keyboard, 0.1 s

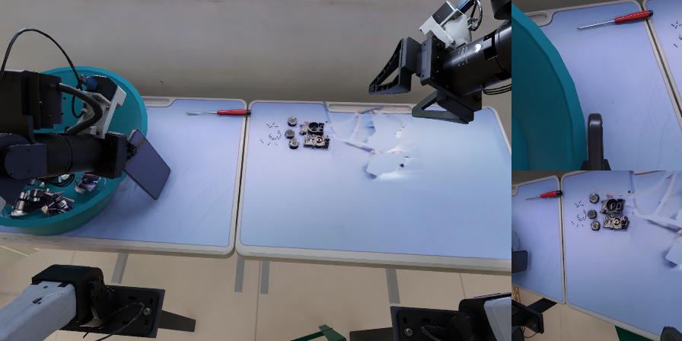R 201 374 319, -48 83 27, 86 51 -7, 92. L -240 465 296, 28 80 54, 95 -13 -30, 8. Camera 618, -3 88 48, 100 4 0

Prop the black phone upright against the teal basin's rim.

L> x8
